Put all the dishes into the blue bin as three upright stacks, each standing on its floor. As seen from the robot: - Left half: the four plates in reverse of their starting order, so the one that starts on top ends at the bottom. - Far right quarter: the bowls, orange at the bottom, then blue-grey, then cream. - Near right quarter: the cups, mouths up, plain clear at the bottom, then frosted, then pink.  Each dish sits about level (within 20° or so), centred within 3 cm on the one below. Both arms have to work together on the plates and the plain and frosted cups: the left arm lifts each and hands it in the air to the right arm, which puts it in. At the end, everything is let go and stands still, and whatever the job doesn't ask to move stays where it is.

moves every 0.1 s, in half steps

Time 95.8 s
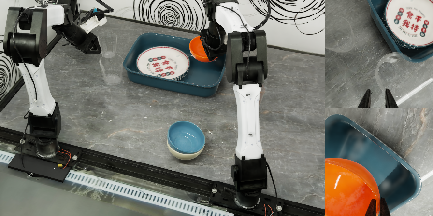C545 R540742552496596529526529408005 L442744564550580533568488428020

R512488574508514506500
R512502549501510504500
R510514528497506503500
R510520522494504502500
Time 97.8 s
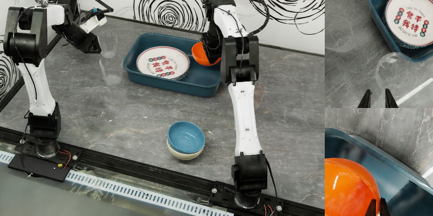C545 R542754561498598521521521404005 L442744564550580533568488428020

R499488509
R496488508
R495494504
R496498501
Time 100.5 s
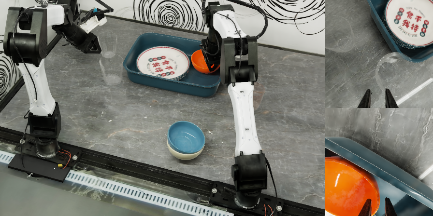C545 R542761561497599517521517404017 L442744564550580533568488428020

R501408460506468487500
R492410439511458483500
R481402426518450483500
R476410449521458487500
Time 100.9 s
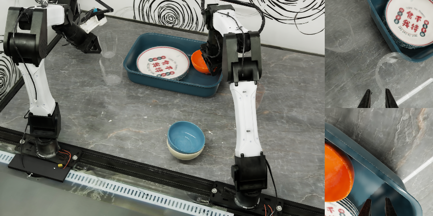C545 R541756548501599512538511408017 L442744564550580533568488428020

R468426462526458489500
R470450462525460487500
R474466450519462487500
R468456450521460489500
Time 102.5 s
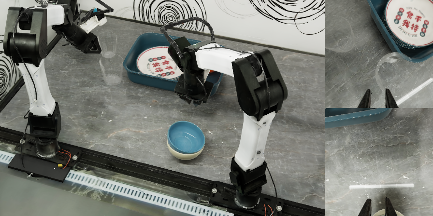C545 R522750503505595530593507463018 L442744564550580533568488428020

R469470445520462489505
R472472448518466490500
R474474443516466490500
R474472441518466490500
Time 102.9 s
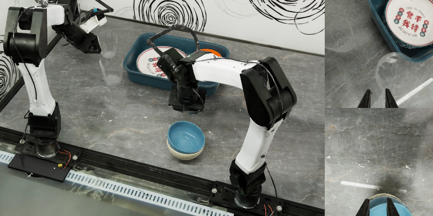C545 R517749492503594535598503482021 L442744564550580533568488428020

R478476440516468490500
R478478436513466489500
R480478435513466487500
R481480439513468487500
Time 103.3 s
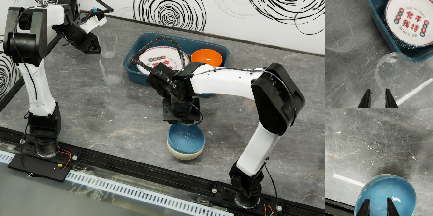C545 R511748481501592539600498502021 L442744564550580533568488428020

R485480444513472489500
R491482455512478492500
R495482461511482494500
R495482468511488494500
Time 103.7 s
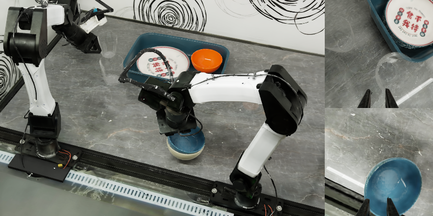C545 R508747472500591541598492517021 L442744564550580533568488428020

R498482475509490497500
R502484487508496499500
R503484490508498499500
R501484491509496501500
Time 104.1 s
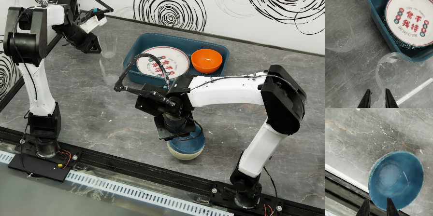C545 R507747469500590543597490522021 L442744564550580533568488428020

R500484487509494501500
R500484487509494501500
R500482487508494499500
R501482489506496500500
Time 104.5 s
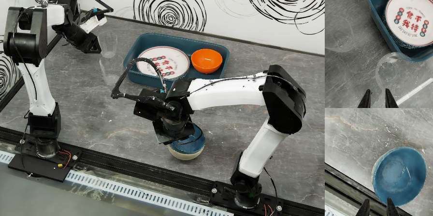C545 R506747466499590543596488526021 L442744564550580533568488428020

R503484497507500502500
R503482503508502504500
R501482504508502504500
R501482504508500504500
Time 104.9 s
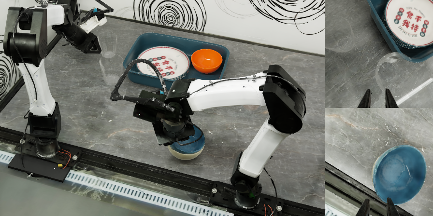C545 R506747465500590544596488526021 L442744564550580533568488428020

R501484504506500504500
R501484504506500504500
R501488504
R501494502
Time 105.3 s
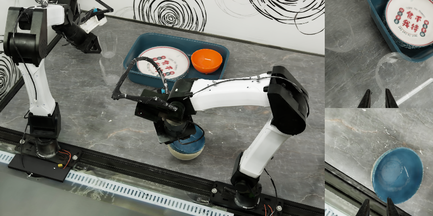C545 R506745466498589546596488526021 L442744564550580533568488428020

hold
hold
hold
R494508506501500508500
R490518514501500516500
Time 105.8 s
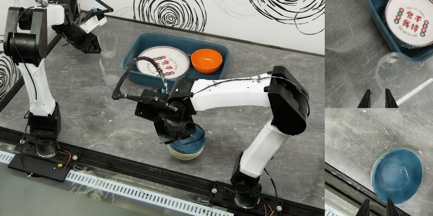C545 R506745466497588547596489526021 L442744564550580533568488428020

R486528522504500524500
R481532525504498530500
R474532524503496527500
R467528522501494521500
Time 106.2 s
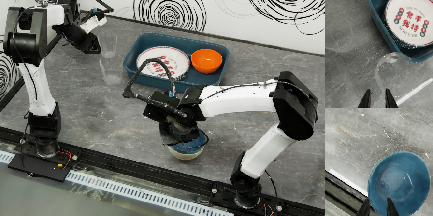C545 R507750469490586549597498524021 L442744564550580533568488428020

R465526520499494515500
R468528519497494510500
R476526510496494506500
R482520504497494505500
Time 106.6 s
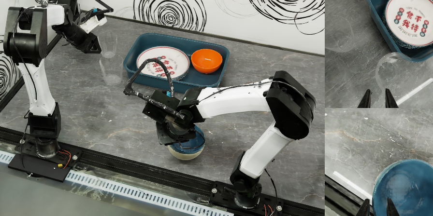C545 R505753472487586550597501524021 L442744564550580533568488428020

R485512501497494505500
R487510500497494503500
R489510499497494503495
R489510499497494503495
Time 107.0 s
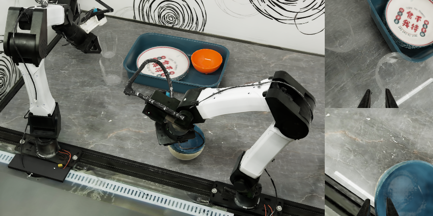C545 R504753472485585550597502525019 L442744564550580533568488428020

R491510499496496501492
R496506499496498501492
R497504499498498501494
R498502501498500501495
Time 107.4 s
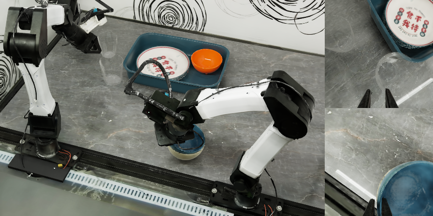C545 R503754472484586548596503527007 L442744564550580533568488428020

R500500500500500500495
R500500500500500500495
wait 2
R504484499500500500506
R508470497
R520434510
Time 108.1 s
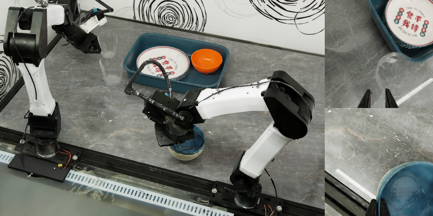C545 R504754471484587547596503527005 L442744564550580533568488428020

R532396521
R533400552504502501500
R528428569506500500500
R526466578504496494500
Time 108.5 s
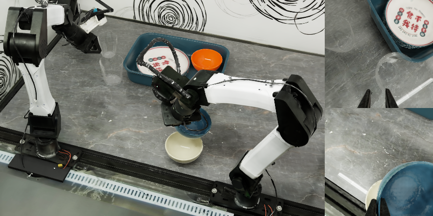C545 R509743480485586548598504522005 L442744564550580533568488428020

R514482554502492493500
R500476561505490496500
R492464575509490501500
R494460595510494505500
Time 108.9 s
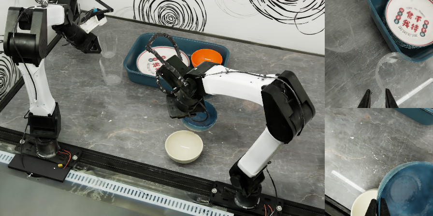C545 R513744489490589545598500522005 L442744564550580533568488428020

R493462578513494506500
R490462577513492506500
R492462581512492504500
R494460599513494506500
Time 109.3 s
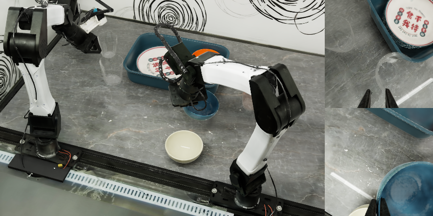C545 R515744500490589545598499522005 L442744564550580533568488428020

R493460585515496506500
R492460583515494506500
R493460587514494504500
R494458601514496504500
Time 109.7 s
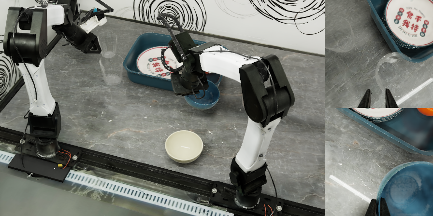C545 R517743511491589545598499522005 L442744564550580533568488428020

R497460585514498504500
R497460584514496504500
R500460587514496504500
R501460601514496504500
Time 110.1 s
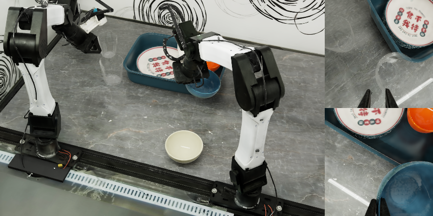C545 R518742523491588546598499521005 L442744564550580533568488428020

R502462582513498502500
R500462580513496502500
R501460584513496502500
R502458601511496502500
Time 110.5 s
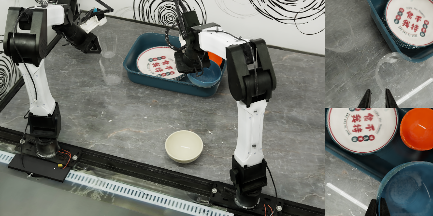C545 R520741536491588548598498521005 L442744564550580533568488428020

R505464578511498501500
R508468573509498501500
R508468573508498499500
R506464593509498501500
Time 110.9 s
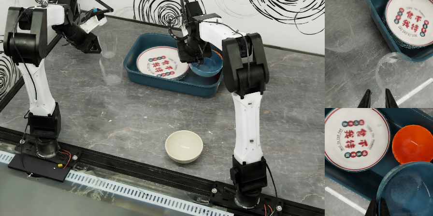C545 R522741548492587548598498521005 L442744564550580533568488428020

R504466575509498501500
R509468571508498499500
R509468571506498498500
R510464585508498499500
